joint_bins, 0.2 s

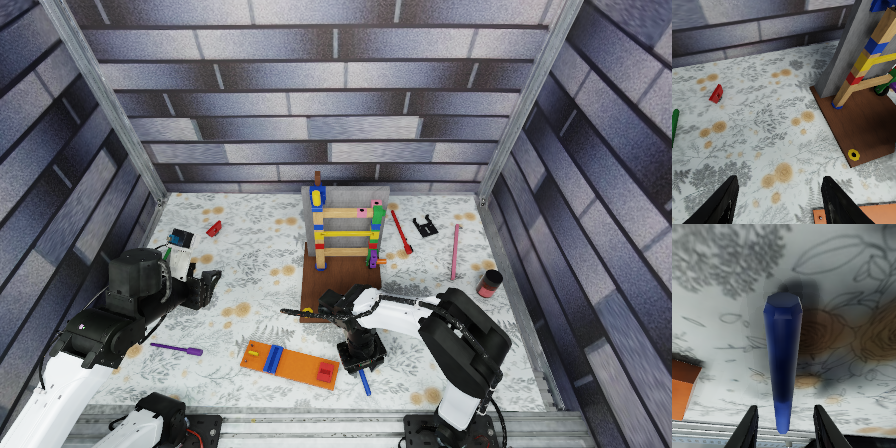R joints 50 99 56 -61 -8 31, 128 -118 19, -26 -9 -96, 31 -95 0, 41. L joints -17 46 55 -43 1 1, 258 226 262, 79 -25 -57, -30 -95 0, 60. Camera -122 -53 875, 64 0 -77, 0 -100 0

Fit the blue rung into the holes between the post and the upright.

128 128 128 128 128 128 114 128 128 128 128 128 128 166
